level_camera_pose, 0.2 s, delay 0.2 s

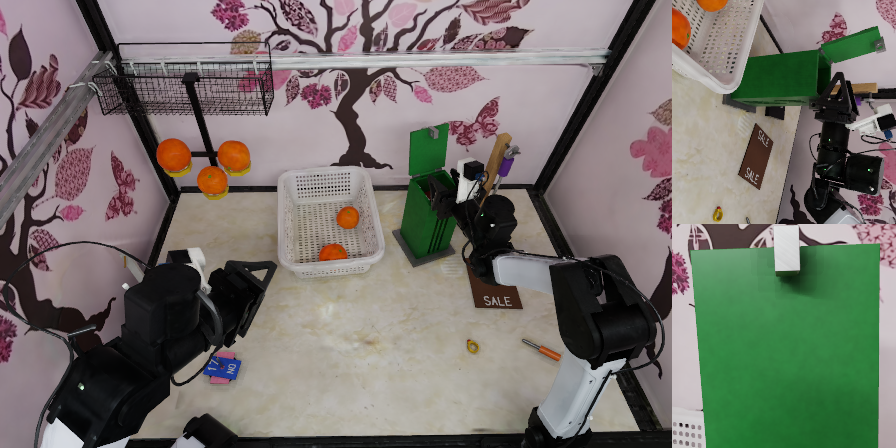R 242 610 665, -34 -11 93, 94 0 34, 57. L -115 505 318, 47 41 78, 40 -89 23, 59. Camera 873, 0 76 65, 100 1 0
R561653416466489593594500534057 L471626329547541578540411523059

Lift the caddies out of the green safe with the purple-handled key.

R575644405486482597599499514048 L471626329547541578539411523060
